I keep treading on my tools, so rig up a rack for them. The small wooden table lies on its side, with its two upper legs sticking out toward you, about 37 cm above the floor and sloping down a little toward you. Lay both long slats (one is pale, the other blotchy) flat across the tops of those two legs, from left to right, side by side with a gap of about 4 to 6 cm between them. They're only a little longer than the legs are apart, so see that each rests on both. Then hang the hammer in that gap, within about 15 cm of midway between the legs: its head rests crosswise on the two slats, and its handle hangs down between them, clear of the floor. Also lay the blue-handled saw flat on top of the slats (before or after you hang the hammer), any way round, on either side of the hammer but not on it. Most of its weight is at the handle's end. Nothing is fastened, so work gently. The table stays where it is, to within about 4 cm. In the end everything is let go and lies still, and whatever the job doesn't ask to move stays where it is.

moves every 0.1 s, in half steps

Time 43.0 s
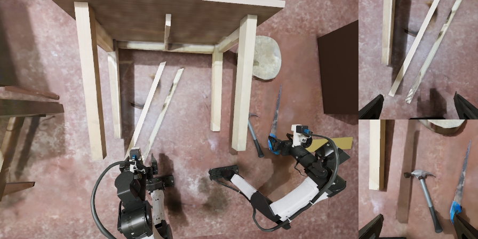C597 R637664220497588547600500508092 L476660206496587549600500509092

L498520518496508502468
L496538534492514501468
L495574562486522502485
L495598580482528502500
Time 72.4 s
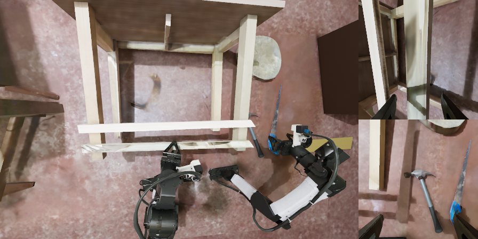C597 R637664220497588547600500508092 L512646217523576561501563422057

L502496500
hold
hold
hold
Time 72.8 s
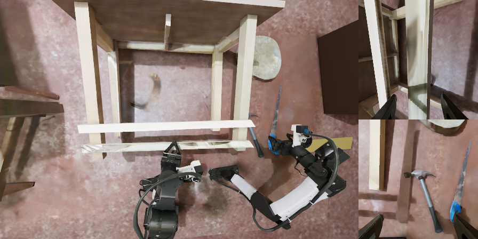C597 R637664220497588547600500508092 L513646217524575562501563423057

hold
R517518496502498500490 L496486485
R533534490506498501490 L491472473
R559564476508500503495 L482466444496492498500
R574578466512504503500 L472466424494486495500
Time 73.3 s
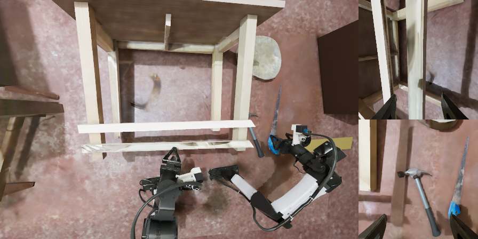C597 R646673219497588548600501504082 L511641210524575561502563422057

R579584458516504502500 L470514410489474493500
R575586456516504502500 L472556406487464489500
R572586454518504502500 L478608409477460487500
R569586455518504500500 L483634422473460489500
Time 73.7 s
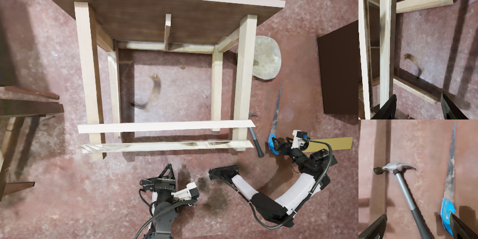C597 R662690212502584554600500496082 L508647193521576562515560421057

R569592455520506500500 L487638436473464491500
R567600455518506502500 L486628442477468493500
R566612453517506506500 L487600456482476496500
R562616453517508506500 L487582468484482498500
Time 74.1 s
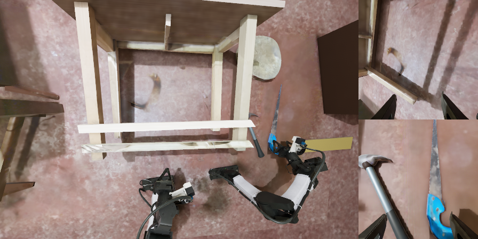C597 R677707204509579561599498488082 L508664183518579558526553419057

R551608457516508504500 L492554485488486501500
R540600464514508504500 L493536493490490503500
R522580480511504505500 L492526499492492503500
R509566493507502507500 L492524501494492503500
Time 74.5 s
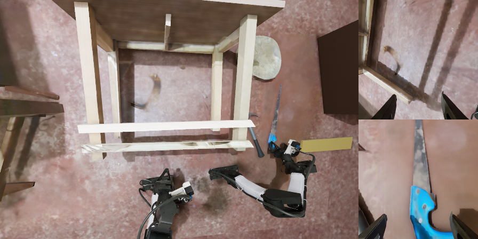C597 R686723198513576564598499481082 L508666182518580557528551419057

R498538500506498505500 L492524501493494505500
R494518501506498505500 L492524501491494505500
R494508499 L494518501494496503500
R494506499 L496512500496496502500
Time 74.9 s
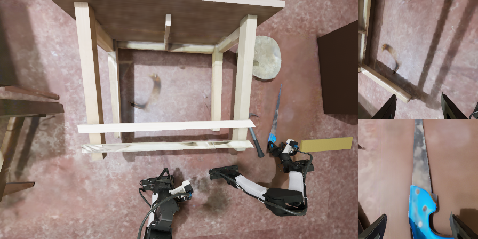C597 R686725198512575565598500482082 L507668182516581556529550419057

R494508499 L498510500
R494508497 L500506500
R494508497
R496504500
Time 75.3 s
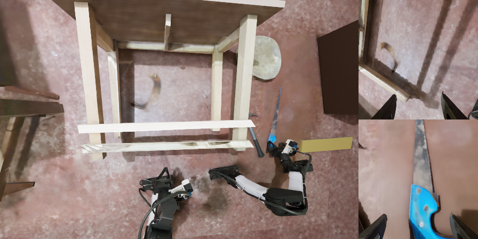C597 R686726198511575566598501482082 L507669182515582556530550419057

hold
hold
hold
hold
R510502499498498498500
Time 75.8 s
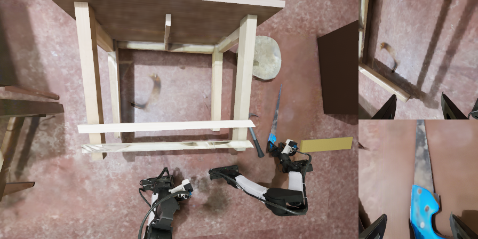C597 R685726198511574566598501482082 L507670182516582555530549418057

R520504498
R524518505
R529524511
R530522517501500494500
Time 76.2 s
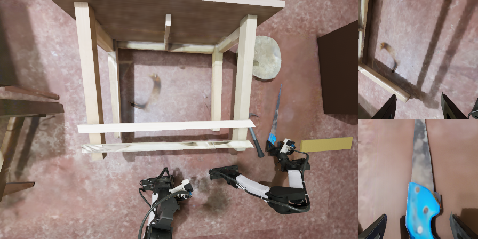C597 R687732198510575566598502483082 L507670182516582555530549418057

R522522521
R516514520
R512510515
R506502515
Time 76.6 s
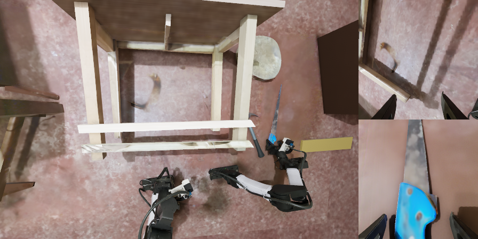C597 R689736199511574566598501483082 L507670182516582555530549418057

R505498513
R503496512
R503496510
R503496510
R503496510
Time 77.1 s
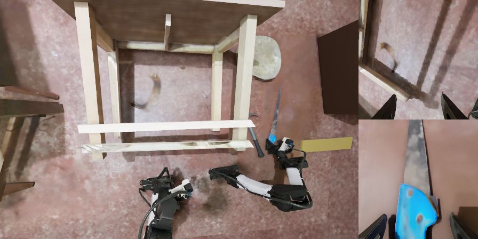C597 R689736200511574566598501483082 L507670182516582555530549418057

R505496509
R508496505
R508496501
R508496501
